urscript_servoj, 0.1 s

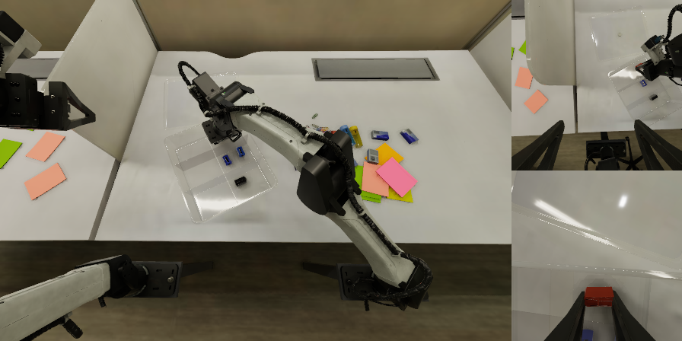R joints 47 155 148 -59 2 17, 420 130 31, 30 27 -91, 51 -86 -8, 34. L joints 12 77 97 -84 7 12, 275 348 296, 46 -2 -89, -3 -100 1, 94. Camera 57 5 554, 41 1 -91, 1 -100 -1
servoj([0.8186, 2.7117, 2.5821, -1.0270, 0.0345, 0.2893]) # right
rq_move(163) # right
servoj([0.2060, 1.3438, 1.6950, -1.4598, 0.1176, 0.2060]) # left
rq_move(0) # left

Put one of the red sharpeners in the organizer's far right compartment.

servoj([0.8213, 2.7340, 2.6026, -0.9925, 0.0180, 0.2692]) # right
rq_move(192) # right
